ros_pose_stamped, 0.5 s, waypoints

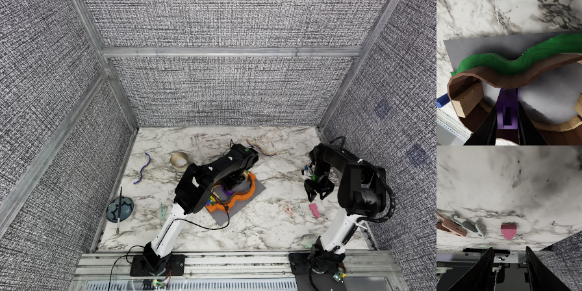R 242 -364 62, -39 -6 -92, 17 -99 0, 49. L 304 26 53, -4 22 -97, 59 -78 -20, 26. Camera -127 75 880, 64 -1 -77, -1 -100 0
right_pose: {position: {x: 0.2423, y: -0.3640, z: 0.0620}, orientation: {x: 0.976, y: 0.084, z: -0.200, w: 0.016}}
right_gripper: {position: 0.0492}
left_pose: {position: {x: 0.3038, y: 0.0256, z: 0.0527}, orientation: {x: -0.944, y: -0.310, z: -0.017, w: 0.113}}
left_gripper: {position: 0.0259}

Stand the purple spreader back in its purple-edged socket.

right_pose: {position: {x: 0.2420, y: -0.3647, z: 0.0621}, orientation: {x: 0.977, y: 0.079, z: -0.198, w: 0.017}}
right_gripper: {position: 0.0502}
left_pose: {position: {x: 0.3156, y: 0.0217, z: 0.0497}, orientation: {x: -0.944, y: -0.310, z: -0.016, w: 0.113}}
left_gripper: {position: 0.0000}
